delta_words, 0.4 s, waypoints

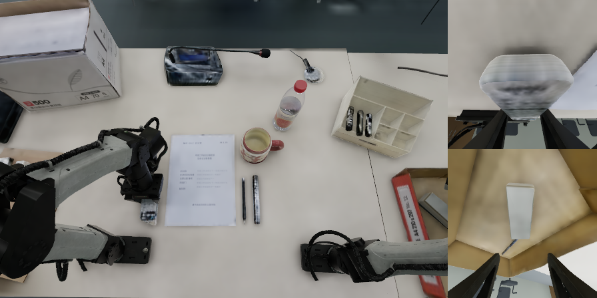R 655 632 44, 14 98 -15, 73 0 68, 73. L -225 703 93, -1 92 -38, 100 1 -1, 47. Camera 728, 0 94 34, 100 0 0

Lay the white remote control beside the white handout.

R left 6 down 49 near 3 cw 2 open 5 L close 45
